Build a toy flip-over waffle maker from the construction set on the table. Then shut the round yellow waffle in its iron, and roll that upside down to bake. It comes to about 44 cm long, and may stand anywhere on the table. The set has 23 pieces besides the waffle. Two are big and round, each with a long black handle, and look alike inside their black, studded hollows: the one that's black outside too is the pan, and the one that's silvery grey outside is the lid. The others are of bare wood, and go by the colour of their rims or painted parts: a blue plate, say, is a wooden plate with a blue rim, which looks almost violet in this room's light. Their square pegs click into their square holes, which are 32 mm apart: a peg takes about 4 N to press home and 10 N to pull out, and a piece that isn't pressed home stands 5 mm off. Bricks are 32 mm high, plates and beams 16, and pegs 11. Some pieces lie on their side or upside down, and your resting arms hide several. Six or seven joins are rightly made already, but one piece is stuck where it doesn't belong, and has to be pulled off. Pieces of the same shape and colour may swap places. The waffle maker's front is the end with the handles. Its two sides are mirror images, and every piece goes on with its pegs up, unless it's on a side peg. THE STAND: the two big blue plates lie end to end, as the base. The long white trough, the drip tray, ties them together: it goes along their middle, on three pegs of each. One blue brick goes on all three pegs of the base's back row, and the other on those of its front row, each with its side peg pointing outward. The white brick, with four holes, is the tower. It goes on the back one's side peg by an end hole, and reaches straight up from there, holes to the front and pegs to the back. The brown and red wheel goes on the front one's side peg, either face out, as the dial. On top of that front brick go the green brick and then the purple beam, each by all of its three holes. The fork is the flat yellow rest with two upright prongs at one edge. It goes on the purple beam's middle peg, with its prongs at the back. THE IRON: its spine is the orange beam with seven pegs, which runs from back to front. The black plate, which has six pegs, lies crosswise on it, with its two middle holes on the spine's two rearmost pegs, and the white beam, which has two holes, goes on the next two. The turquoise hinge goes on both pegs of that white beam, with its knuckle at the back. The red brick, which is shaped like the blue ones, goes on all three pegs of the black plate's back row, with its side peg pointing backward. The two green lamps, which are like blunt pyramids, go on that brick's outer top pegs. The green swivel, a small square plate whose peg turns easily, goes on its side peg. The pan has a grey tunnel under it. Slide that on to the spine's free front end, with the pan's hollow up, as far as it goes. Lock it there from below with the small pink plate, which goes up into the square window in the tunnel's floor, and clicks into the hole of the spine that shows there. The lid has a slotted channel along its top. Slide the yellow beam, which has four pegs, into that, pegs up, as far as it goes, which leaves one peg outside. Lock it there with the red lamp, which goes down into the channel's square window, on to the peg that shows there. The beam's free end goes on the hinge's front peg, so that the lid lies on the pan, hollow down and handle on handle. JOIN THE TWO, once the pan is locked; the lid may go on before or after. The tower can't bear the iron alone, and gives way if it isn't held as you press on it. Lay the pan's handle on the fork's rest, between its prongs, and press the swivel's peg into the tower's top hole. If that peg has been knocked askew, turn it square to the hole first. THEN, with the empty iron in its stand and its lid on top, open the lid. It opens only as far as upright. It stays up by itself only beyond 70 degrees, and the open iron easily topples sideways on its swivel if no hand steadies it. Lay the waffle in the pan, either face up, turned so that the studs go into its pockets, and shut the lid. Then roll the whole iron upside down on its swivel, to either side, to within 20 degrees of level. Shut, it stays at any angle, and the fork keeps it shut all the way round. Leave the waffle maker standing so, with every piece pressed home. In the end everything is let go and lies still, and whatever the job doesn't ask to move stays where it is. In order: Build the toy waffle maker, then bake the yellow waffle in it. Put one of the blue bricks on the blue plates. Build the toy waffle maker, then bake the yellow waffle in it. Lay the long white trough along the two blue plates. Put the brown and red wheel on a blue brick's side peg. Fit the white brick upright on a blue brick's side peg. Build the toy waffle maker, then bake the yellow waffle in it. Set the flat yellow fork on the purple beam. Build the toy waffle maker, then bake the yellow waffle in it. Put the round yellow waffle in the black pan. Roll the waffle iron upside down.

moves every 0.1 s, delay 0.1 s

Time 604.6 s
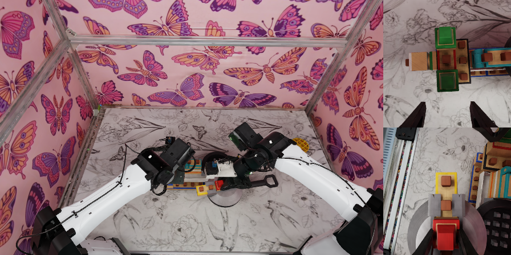C550 R527670334452587492485501599031 L484677346501587548600501496056

R491468547496508504490 L499497505504497499500
R495474547496508504490 L498498503503498500500
R497477548496509504490 L497498503503498500500
R499488535497507505490 L497499502502498500500
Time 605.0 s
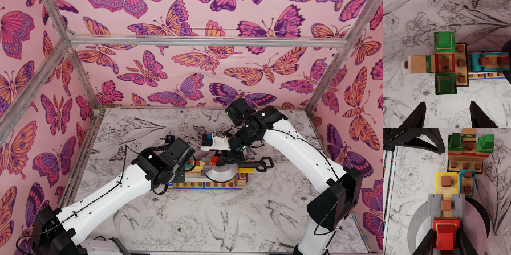C550 R525664353452587495495503600031 L484676347502587550600500497056

R499496523497505505490 L497499502502498500500
R499501507497502505490 L497498502502498500500
R496501502499501506490 L497499502502498500500
R494496499500500507490 L497498502502498500500
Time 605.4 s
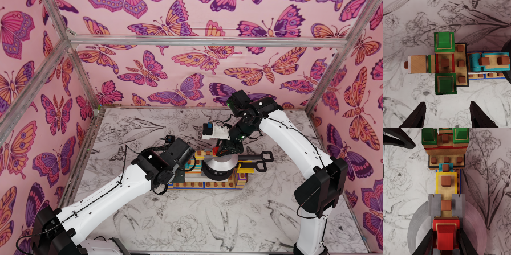C550 R526667362453588495501506600031 L484676347502587550600500497056

R494493499501500507490 L497498502502498500500
R493484501502500508490 L497498502502498500500
R493483501502500508490 L497498502502498500500
R494483500502500508490 L497499502502498500500
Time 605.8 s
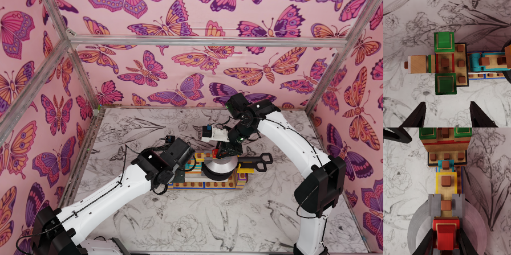C550 R527670362454588494501507600031 L484676347502587550600500497056

R494483500502500508490 L497499502
R494483500502500508490 L498498502
R494483499502500508490 L498498502
R494483499502500508490 L499498501
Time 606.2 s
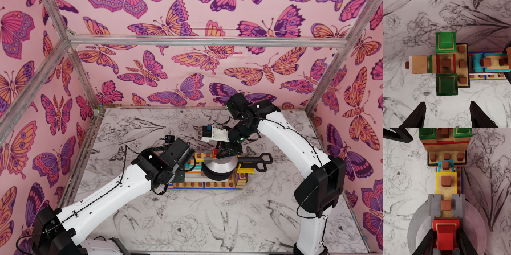C550 R526670362453588494501507600031 L484677347501586550600500498056

R494484499502500507490 L499498501
R495485498501500506490 L499498501
R496485498501500506490 L499498501
R496485498501500506490 L499498501
R496485498502500506490 L499498501
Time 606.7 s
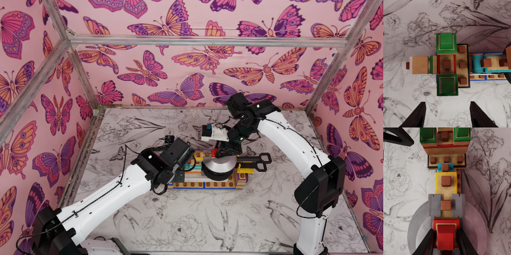C550 R526669362452588494500507600031 L484677347501586551600500498056

R496485498502500506490 L499498500
R497485498502500506490
R497485498501500505490
R497485497501500505490
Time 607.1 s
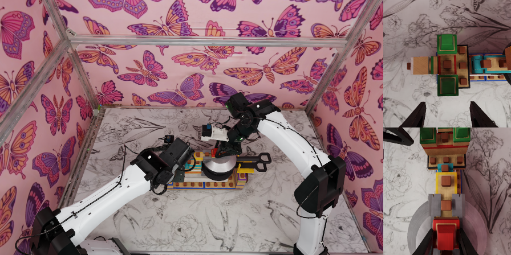C550 R526669362452587494500507600031 L484676348501586551600500498056

R497485497501500505490
R497485497501500505490
R497485497501500505490
R497485498501500505490
R497486498502500505490
R498486498502500504490
R499487499502500504490
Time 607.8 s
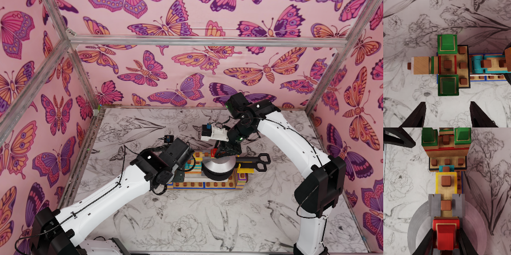C550 R525669362451587494500508600031 L484676347501586551600500499056

R499488499502500503490
R499489499502500503490
R499489500502500503490
R499489500502500503490 L501510505502500501500
R499489500502500503490 L501519510504499502500
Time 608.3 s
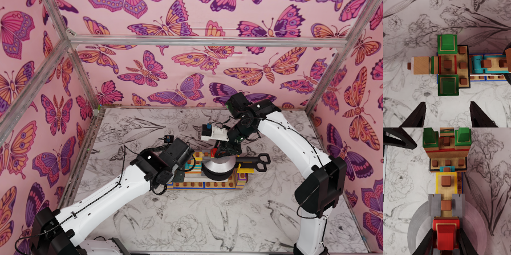C550 R525668361450586493500508600031 L484676348501586552600500499056

R499489500502500503490 L501524514503499502500
R499489500502500503490 L502521518503500501500
R499489500503500503490 L504516519
R500491500503500502490 L504515516
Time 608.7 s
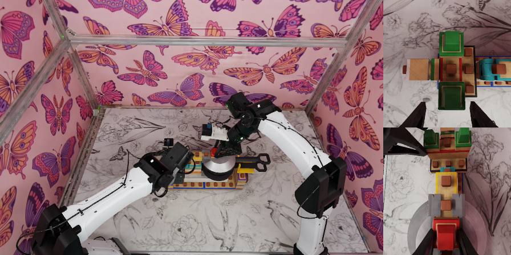C550 R525668361449586493500508600031 L483683350499585553600501501056

R500494500 L504512512
R499498501 L504510509
R499501502 L503508506
R499501502 L503507504499502502500
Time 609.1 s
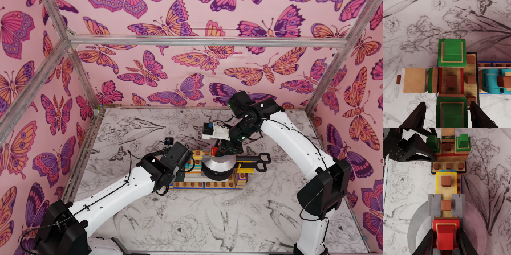C550 R525665361448585495500506600031 L483685353499583555600500502056

R499501502 L502506502498502502500
R499501502 L502506502498502502500
R499501502 L502506501498502502500
R499501502 L502505501498502502500
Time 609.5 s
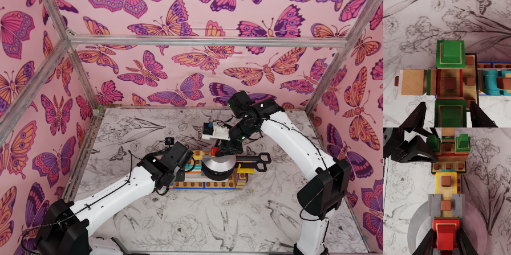C550 R525665361448585495500506600031 L483686354499583555600500501056

R499501502 L502505501498502502500
R499501502 L502505501498502502500
R499501502 L502505501498502502500
L502505501498502502500
L502504501
L502501501
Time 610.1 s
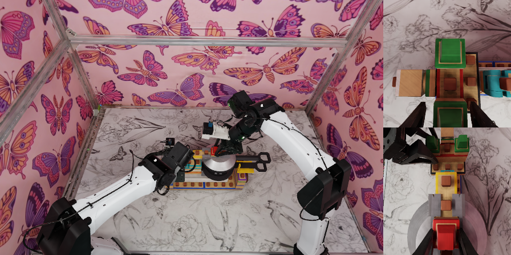C550 R525665361448585496500505600031 L483687354498584554600502501056

L501499501
L502498501
L502498501
L502498501
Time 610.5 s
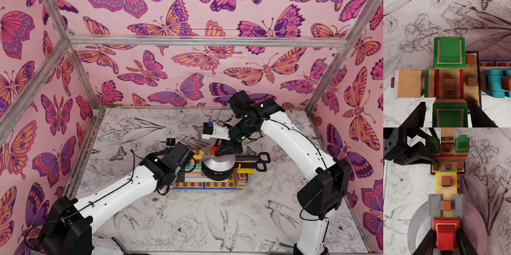C550 R525665361448585496500505600031 L483687354498584554600503500056

L501498501
R500502500 L502498501
R500502500 L502498501
R500502500 L501498501
R500502500 L501498501
R500502500 L502498501
R500502500 L502498501
R500502500 L502498501
R501502500 L502498501
R501502500 L502498501500500499460
R500502500 L502498501501500499460
R500502500 L502497501501500499478
R500502500 L500497501501500499486
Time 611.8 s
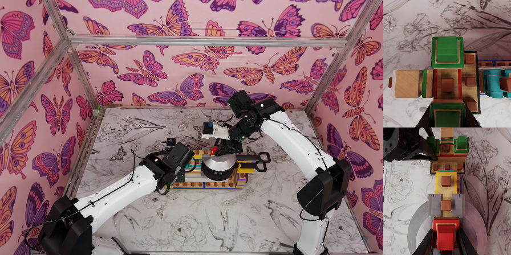C550 R525665361448585496500505600031 L484688354498584554600502500031

R501502500 L500497501501500499486
R501502500 L500498501501500499486
R501502500 L500497501
R500502500 L500497501
R500502500 L500497501
R500502500 L500497501
R500502500 L500497501
R500502500 L500498501
R501502500 L500498501
R501502500 L500498501
R501502500 L500498501
R500502500 L500498501
L500498501
L500498501
L500498501
R500502500 L500498501
R500502500 L500498501
L500498501
L500498501
L500498501
L501498501
L501498501
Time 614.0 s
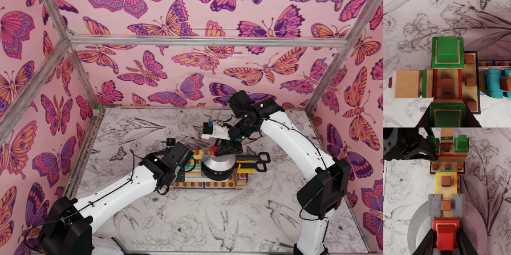C550 R525665361448585496500505600031 L484688354499584554600502499032

L501498501
hold
L501498501
L501498501
L501498501
L500500500
L500502500500500500490
L500502500
L500502500
L500502500
L500502500
L500502500
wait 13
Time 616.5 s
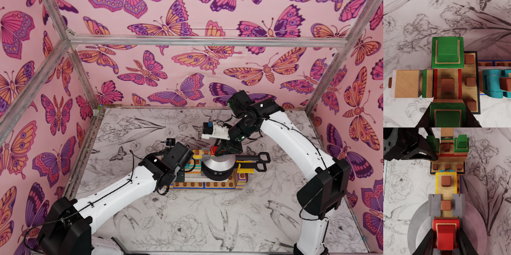C550 R525665361448585496500505600031 L484688354499584554600502499032

hold
R501505500
R501515499502500500490
R501524498504500501490
R501519499506500502490
R500499502509501504490
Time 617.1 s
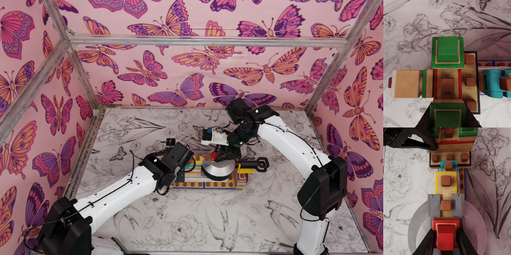C550 R525674360449586494500508600031 L484688354499584554600502499032

R500496503507501501490
R501496502504501500490
R501494500503500499490
R501493500503500500490
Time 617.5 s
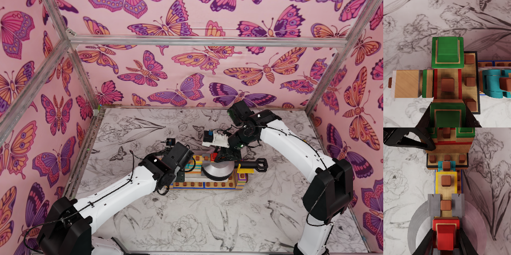C550 R525675361447585497500504600031 L484688354499584554600502499032

R501493500503500500490
R501493500503500500490
R501493500
R501493500
R501493500
R501493500
R501494500
R501494500
R500496500
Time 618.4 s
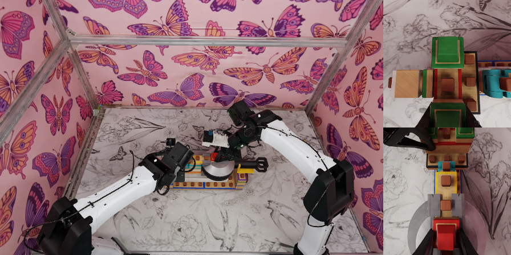C550 R525674361448585499500502600031 L484688354499584554600502499032

R500498500
R499498500
R498498499
R498498499
R499498499
R498498499
R498498499
R499498499
R498498499
R498498499
R498498499
R498498499
R498498499
R498498498500500500490
R498498498
R498498498
R498498498
R498498499
R499498499
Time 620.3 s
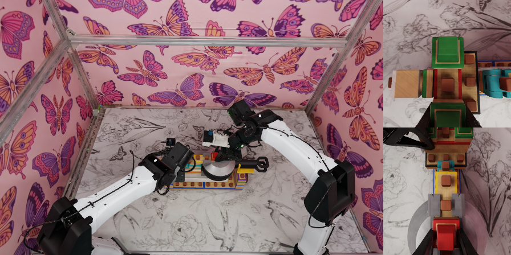C550 R526674361448586500501501600031 L484688354499584554600502499032

R499498499
R500498500
hold
R500498500
hold
R500498500
hold
hold
R500498500
hold
hold
R500498500
R499498500
R499498501
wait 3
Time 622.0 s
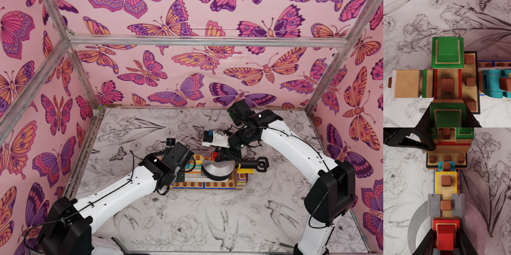C550 R525673361448586500501501600031 L484688354499584554600501499031

hold
R499501500
R500503500
R499504500
R499505500
R499506500
R499507500
R499508500
R499509499
R500510499
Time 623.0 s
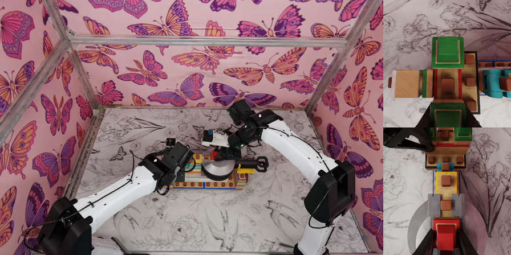C550 R525673361448585501501500600031 L484688354499584554600501499031

R500509499
R500508499
R500507499
R500507499
R500507499
R500507499
R500507499
R500507499
R500507499
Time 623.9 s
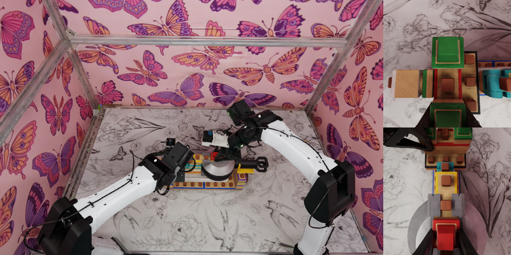C550 R525674361448585500501500600031 L484688354499584554600501499031

R500506499
R500506499
R500506499
R500506499
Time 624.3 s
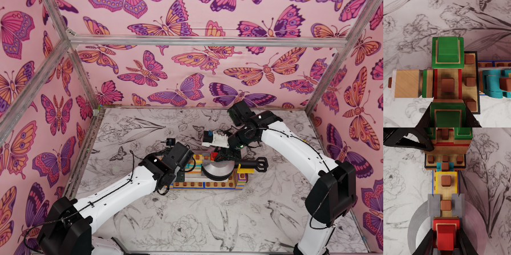C550 R525674361448585501501499600031 L484688354499584554600501499031

R500505499
R500505499
R500505499
R500505499
R500505499
R500505499
R500505499
R500505499
R500504499
R501504499
R501504499
R501502499
R501500499498500497490
R501500498498500497490
R502500497498500497490
R502501497498500497490
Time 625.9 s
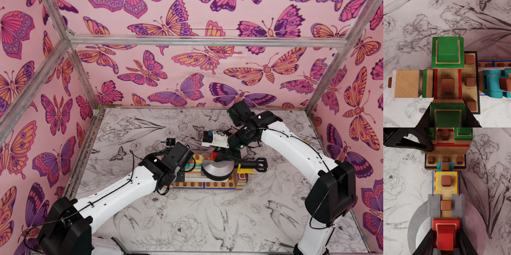C550 R525674361447585501501499600031 L484688354499584554600501499031

R503501497
R503501496
R504501495
R505501494
R505501494
R505501494
R505500494
R505500494
R505500494
R503503496
R502505498
R502505499
R502505499
R502505499
R502505499
R502505499
R502505499
R502504499
R502504499
R502504499
R502504499
R502504499
R502504499
R501504499
R500503500
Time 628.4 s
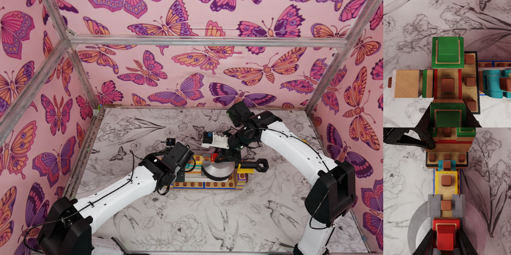C550 R525675360449586500501501600031 L484688354499584554600501499031

hold
R500498500
R500498500
R500498500
R500498500
R500498500
R500498500
hold
R500498500
R500498500
R500498500
R510516497496501494490
R520534493492501486490
R525542490490502482490
R531547487488502479490
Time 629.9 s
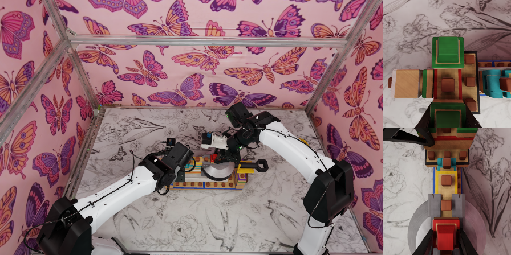C550 R525676360450587499501501600031 L484688354499584554600501499031

R537552484487502475490
R543559481485503471490
R543558481485503471490
R543558481485503471490
R542557481485503471490
R543557481485503471490
R527538488490502482490
R510518496496501493490
R500500499500499501490
R490483503504498509490
R490484503504498509490
R491485503504498508490
R495492502502499505490
R499499500500499501490
hold
R499499501
R499499501
R499499501
R499499501
R499499501
R499499501
R499499501
R499499501
R498499501
R498499500
R498499500
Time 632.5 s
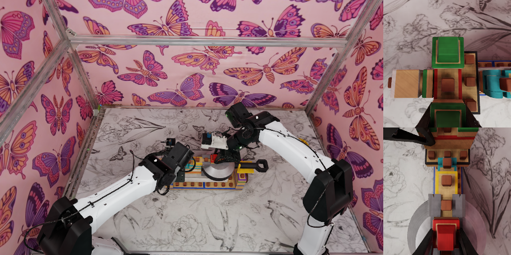C550 R525676360450587499500502600031 L484688354499584554600501500031

R499499501
R499499501
R499499501
R498499500
R498499500
R499499500
hold
R499499501
R499499500
R498499500
R499499500
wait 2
R499499501500500501519
R499499500500500501519
R498499501501500501514
R497498503
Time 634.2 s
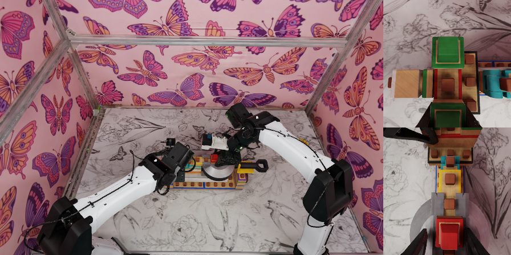C550 R526677360451587497499503600048 L484688354499584554600501500031

R498498504
R497498504
R497498504 L499501500500500501518
R498498504 L499501500500500501518
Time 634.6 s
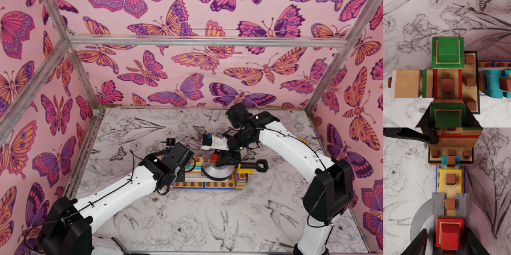C550 R526677359451587497498503600048 L484688354499584554600501500033

R498498504 L499500500500500500514
R498498504 L501496500
R498498504 L501495500
R498498504 L501494500
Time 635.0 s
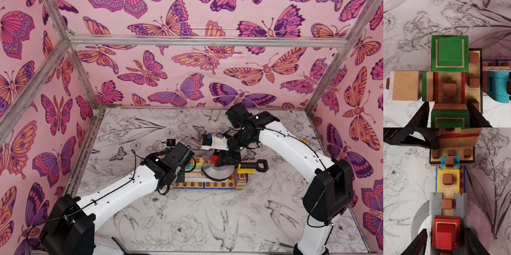C550 R526677359450587497498503600048 L483689354497585553600503500048

R501492504 L502489496
R505486504 L502483492
R510479503 L502475488
R513472503 L503466486503500497500
R515463502 L505453485505500496500
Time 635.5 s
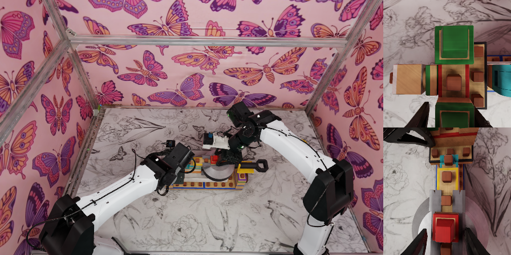C550 R527675360451587497499503600048 L482689352496586550600506499048

R515457499 L504446485505499496500
R520468510499509498540 L504437490502502497506
R525484521497520494540 L504433493500506499506
R533510533494531489526 L511449497495518501500
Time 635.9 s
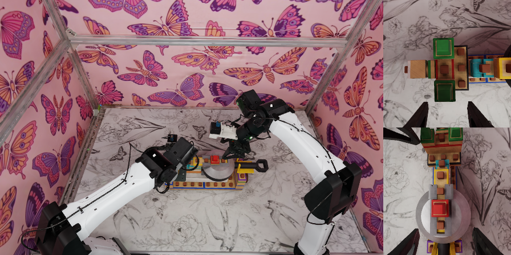C550 R532663363449586502504500600078 L485674349499585552600503497052

R538527541493539486507 L518474496489530504500
R543532546495544486500 L523497495486540505500
R546532549498546486500 L527503497487545503500
R549532549500548487500 L532499499491548498500
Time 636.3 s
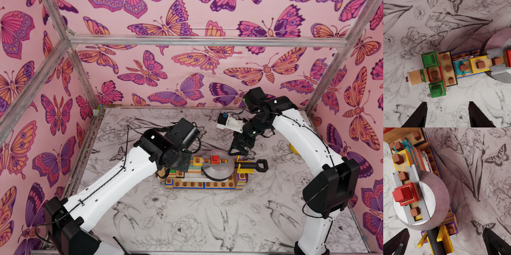C550 R543670373461592510538506592094 L490666351508590543596505472053

R550531550502549488500 L536494501494550494500
R552530547504549490500 L537492503498551491500
R554528546506549490500 L537491504500551489500
R556525543508549491500 L536489505504551486500
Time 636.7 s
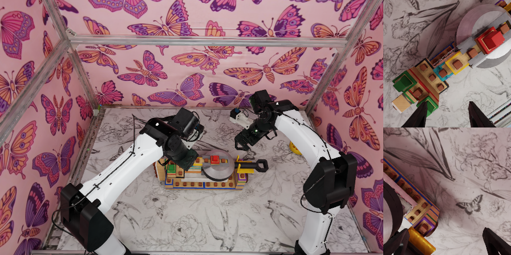C550 R558680384480596521575502566094 L498669354524594526575499434053

R557523541510550491500 L537486507506551483500
R559522537512550492500 L535484508510550480500
R560520535513550492500 L536481509513549478500
R562518532515550493500 L532481507514543478500
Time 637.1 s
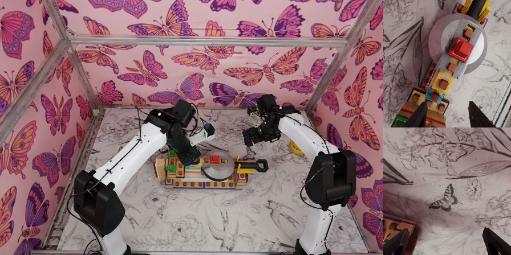C550 R574689392499596529596493527094 L506670358543590511538493408053

R563516529517549493500 L531479507515538478500
R564514524518549493500 L529485503512527482500
R565512522520549492500 L528491500509518486500
R565509519521549492500 L523490498507511489500
